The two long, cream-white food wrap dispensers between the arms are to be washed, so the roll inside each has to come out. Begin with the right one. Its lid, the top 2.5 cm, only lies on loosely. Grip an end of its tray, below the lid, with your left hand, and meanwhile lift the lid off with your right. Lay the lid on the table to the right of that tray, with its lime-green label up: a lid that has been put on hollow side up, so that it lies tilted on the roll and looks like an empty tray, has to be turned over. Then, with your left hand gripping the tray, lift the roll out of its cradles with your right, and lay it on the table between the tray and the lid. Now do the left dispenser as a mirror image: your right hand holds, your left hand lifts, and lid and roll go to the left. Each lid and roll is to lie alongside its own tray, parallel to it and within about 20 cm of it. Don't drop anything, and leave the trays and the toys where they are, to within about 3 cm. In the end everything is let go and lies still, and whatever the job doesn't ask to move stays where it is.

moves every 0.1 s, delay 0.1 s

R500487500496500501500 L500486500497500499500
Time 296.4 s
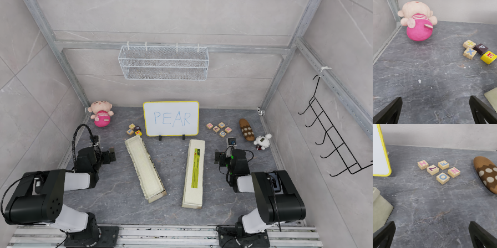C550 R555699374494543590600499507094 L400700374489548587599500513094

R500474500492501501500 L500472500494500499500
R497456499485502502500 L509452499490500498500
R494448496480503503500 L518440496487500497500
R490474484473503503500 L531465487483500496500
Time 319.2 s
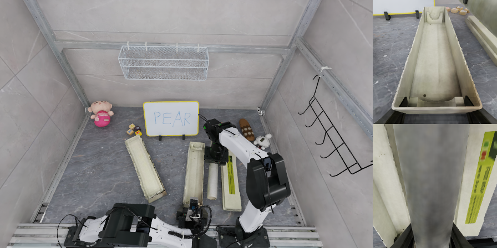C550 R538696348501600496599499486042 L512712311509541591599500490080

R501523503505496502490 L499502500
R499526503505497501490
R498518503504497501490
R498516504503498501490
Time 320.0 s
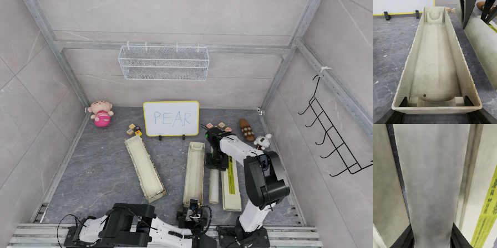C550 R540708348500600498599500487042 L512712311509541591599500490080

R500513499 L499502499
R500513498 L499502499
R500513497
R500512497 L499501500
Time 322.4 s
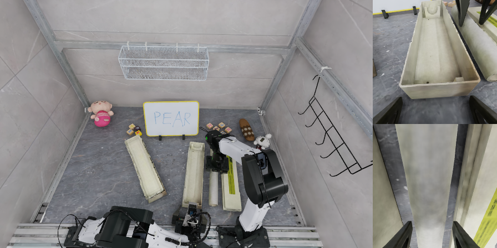C550 R540706346501600495599499489052 L510710303514545588598503482093

R500444496502500500500 L500424494485495488500
R495451489505498501500 L488432509481491488500
R490455485508496502500 L474445519478490490500
R488467479510496503500 L460470528479490493500
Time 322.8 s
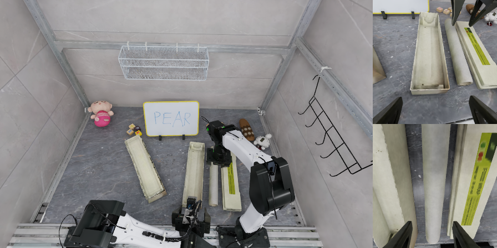C550 R538692345499600501600501492052 L510688304517556581598487488093

R490477478510497503500 L458488528480492495500
R492488477509498502500 L461501524482495497500
R495494484506500501500 L478502514486498496500
R494495488508500501500 L482499514487498493500
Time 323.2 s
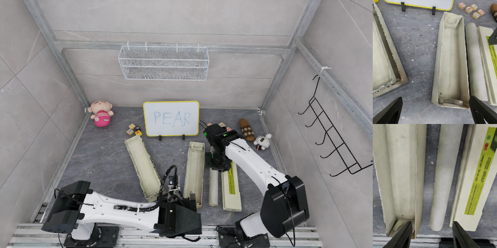C550 R534686338495600508600505499052 L496685314510568573599484501093

R493496488510500501500 L481497517487498492500
R492496484511500502500 L475497521486497491500
R494495489510501502500 L482494519489497491500
R493494492511501503540 L484495517488498491500
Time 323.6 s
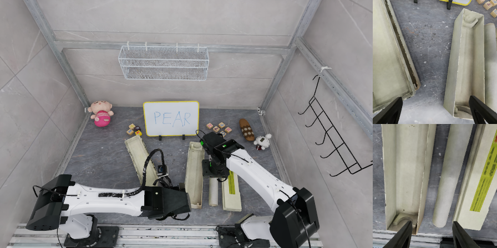C550 R531686332493599514600506504052 L487686321508576564598482509093

R492496490511501502540 L483496518487499491500
R490497486512500503523 L476498522486498491500
R493495491510502503500 L482495517489499491500
R492495493511502503500 L485495516490500491500
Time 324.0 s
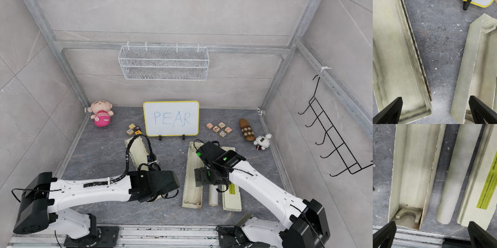C550 R528686325490597522599508511092 L476686330508584554595478520093

R490495493512502503500 L485496517489500490500
R487496489513500503500 L479497523487498490500
R491495494512502504500 L484495518490499491500
R489494497513503504500 L486494516490501490500
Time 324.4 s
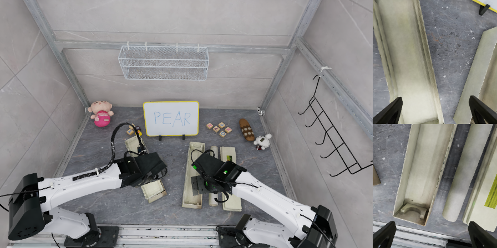C550 R523686319487595529598508517092 L467687338509589544592476529093

R487495497514502505500 L485493517489501490500
R482495494515501505500 L478492523488499489500
R487494498513503505500 L485490518491500491500
R484493501514503506500 L489489519492501490500
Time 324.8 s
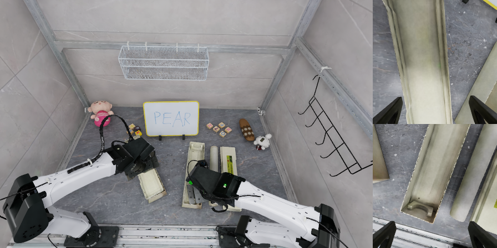C550 R518687314483592537597508524092 L457688344512594533589475538093

R480494502516502507500 L488491521490502490500
R475494500517500508500 L480493527488500490500
R480493503515502507500 L485494521491500492500
R473492507517501509500 L498494509495503494500
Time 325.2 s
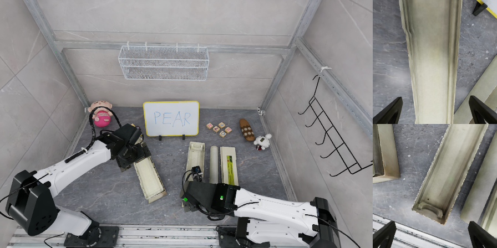C550 R513687311479587544595508530092 L450687351516596525586474544093

R464493507520499509500 L508494500498505495500
R469494507518500508500 L510493501500504495500
R464492508519499510500 L509492504501502496500
R460489509521498512500 L508492505502501496500
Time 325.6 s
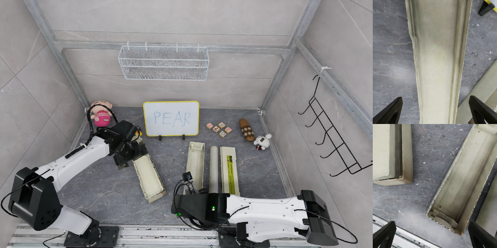C550 R504688310472579555592506538092 L449688351519596520586474544093

R466490508518499511500 L507492506502501497500
R462489507520497511500 L506493505502501497500
R458487507522496511500 L505496504
R464487506519496510500 L503499502
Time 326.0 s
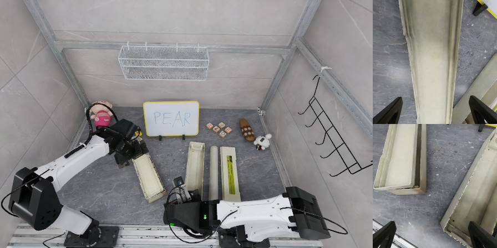C550 R494689310465569563590505544092 L450686352521596521586472543093

R461489505519496510500 L502500502
R458488506521495512500 L501500502
R464489505518496511500
R471501504515497510500
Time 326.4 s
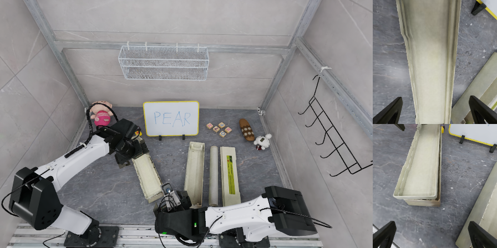C550 R483691310457557570585500552092 L451686352522595521586471543093

R476508505513499511500
R477518504511499510500
R483511503508500509500
R486503503506501511500
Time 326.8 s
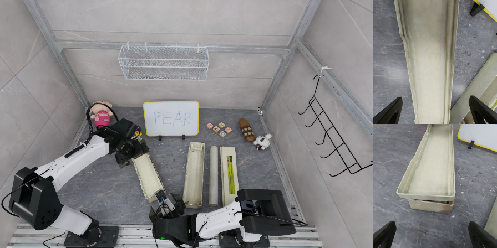C550 R478701310453550573582494557092 L451686353522595521586471543093

R488497504504502512500
R492503504503503510500
R495506504503503507500
R496504504503503507500
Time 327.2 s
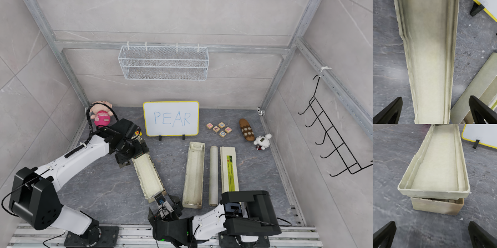C550 R476705310450546573582496558092 L451686353522595521586471543093

R496501503503503507500
R497500503502503506500
R497499503502503506500
R498500503502503505500
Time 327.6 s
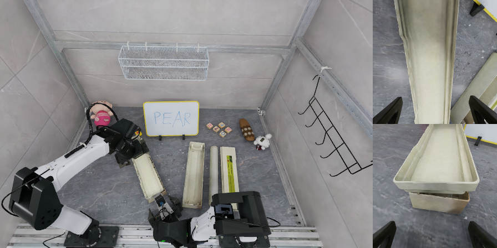C550 R475709310450545574582497557092 L451686353522595521586471543093

R499502503502503505500
R499500504502503505500
R499497503502503505500
R499493503502503505500
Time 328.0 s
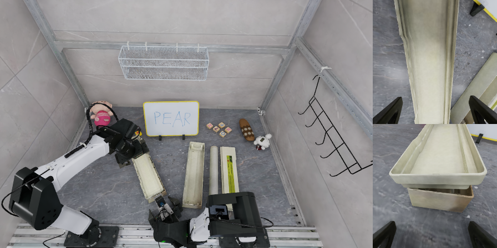C550 R475711310450545574582498557092 L451686353522595521586471543093

R499493503502503504500
R500494503502503504500
R500494503502503504500
R500495503501502503500
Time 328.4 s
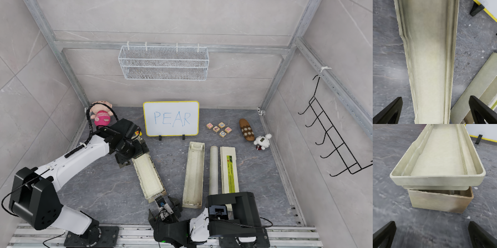C550 R475710310449543575582499557092 L451686353522595521586471543093

R500497502
R500499501
hold
hold
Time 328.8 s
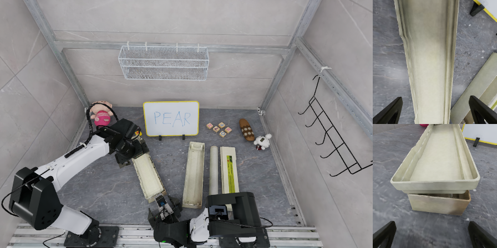C550 R475709311450542576583499556092 L451686353522595521586471543093

hold
R499501506500502500500 L503511498496500502500
R497503511500504500500 L506522498493500503500
R497503511500503500500 L506522498493500503500
R496500508 L504514498496500501500
R495496504 L502504500
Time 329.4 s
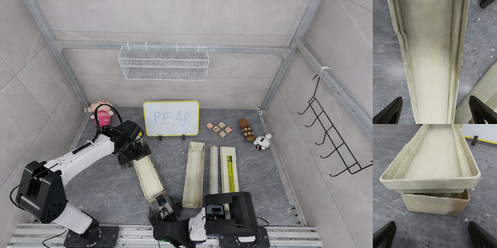C550 R476711312452543577584498554092 L452691352520597515587476543093

R494496502
R494496502
R495496502
R492500509500503501500 L502509499497499501500
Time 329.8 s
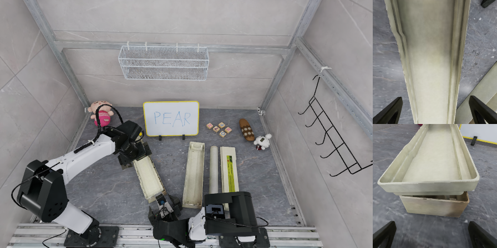C550 R475710313452542577584499554092 L452691352520597516587476543093

R490504515500505500500 L503517500494499503500
R489507520500506499500 L504525500491500504500
R491509521500506499500 L505530501490500505500
R495507513500504499500 L504518503494500503500
